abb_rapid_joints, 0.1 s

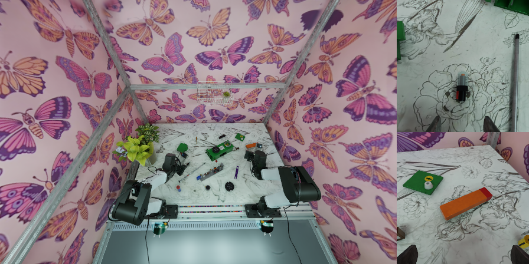R joints 2 87 19 41 18 6, 365 -341 81, 86 -28 -43, -29 -96 5, 92. L joints -14 75 22 4 19 20, 282 180 50, 53 -46 -71, -65 -76 0, 41. Camera -114 77 889, 65 0 -76, -1 -100 0
T_ROB_R: MoveAbsJ [2.0,87.3,19.2,41.3,18.3,5.6], vmax, fine, tool0;
T_ROB_R: g_MoveTo 92.4;
T_ROB_L: MoveAbsJ [-13.6,75.1,22.2,4.3,18.8,20.4], vmax, fine, tool0;
T_ROB_L: g_MoveTo 40.6;

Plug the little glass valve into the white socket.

T_ROB_L: MoveAbsJ [-13.7,74.9,22.6,4.4,18.9,20.7], vmax, fine, tool0;
T_ROB_L: g_MoveTo 41.3;
